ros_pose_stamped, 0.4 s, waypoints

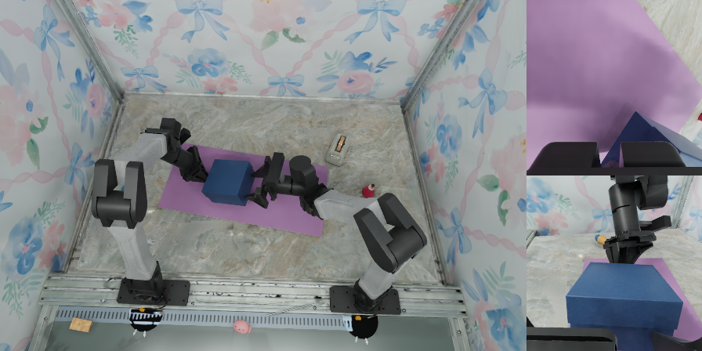R 306 37 98, 22 94 -27, 98 -22 4, 74. L 337 173 61, 7 -59 -80, 38 -73 57, 0. Camera -125 0 976, 47 0 -88, 4 -100 2
right_pose: {position: {x: 0.3058, y: 0.0370, z: 0.0983}, orientation: {x: -0.614, y: -0.508, z: -0.482, w: 0.365}}
right_gripper: {position: 0.0738}
left_pose: {position: {x: 0.3370, y: 0.1728, z: 0.0613}, orientation: {x: 0.929, y: 0.194, z: -0.028, w: 0.314}}
left_gripper: {position: 0.0000}

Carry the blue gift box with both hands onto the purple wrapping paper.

right_pose: {position: {x: 0.3106, y: 0.0201, z: 0.0413}, orientation: {x: -0.646, y: -0.499, z: -0.461, w: 0.348}}
left_pose: {position: {x: 0.3486, y: 0.1533, z: 0.0368}, orientation: {x: 0.926, y: 0.177, z: -0.028, w: 0.332}}
